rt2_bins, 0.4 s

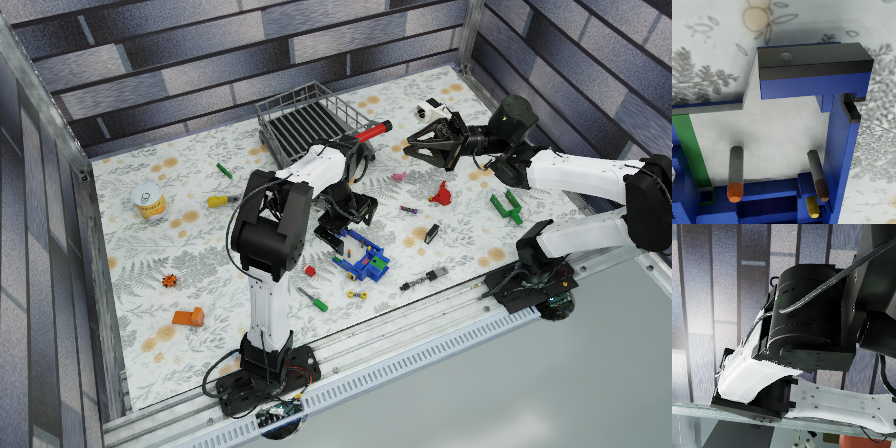R 205 -75 311, 15 98 13, 4 13 -99, 26. L 209 36 72, -16 -20 -97, 45 -89 11, 93. Camera -344 303 955, 55 -22 -81, -38 -92 0

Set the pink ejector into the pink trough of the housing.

0 153 120 101 95 157 89 182 129 135 131 102 112 80 0
